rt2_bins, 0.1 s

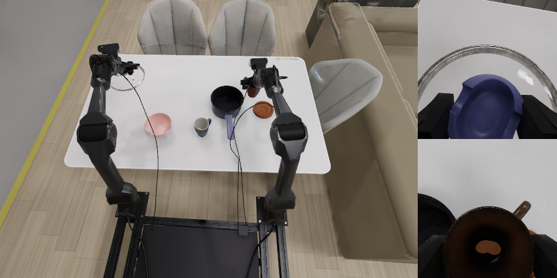R 524 -224 183, 57 4 -82, 8 -100 1, 68. L 507 359 265, 64 10 -76, 16 -99 0, 52. Camera -193 -46 955, 48 3 -88, 4 -100 -1

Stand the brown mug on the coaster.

0 127 118 122 128 128 124 170 128 128 128 128 128 128 220
